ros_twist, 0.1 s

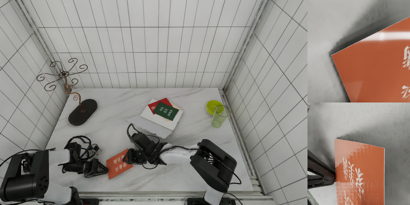R 196 84 61, 6 73 -69, 20 -68 -70, 31. L 159 195 13, 3 -80 -60, 4 -60 80, 7. Camera -116 -53 876, 65 0 -76, 0 -100 0

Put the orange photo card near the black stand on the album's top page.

right_twist: {linear: {x: 0.004, y: 0.008, z: 0.017}, angular: {x: 0.14, y: 0.02, z: 0.00}}
right_gripper: {position: 0.016}
left_twist: {linear: {x: 0.003, y: -0.003, z: 0.000}, angular: {x: 0.00, y: 0.00, z: 0.00}}
left_gripper: {position: 0.008}
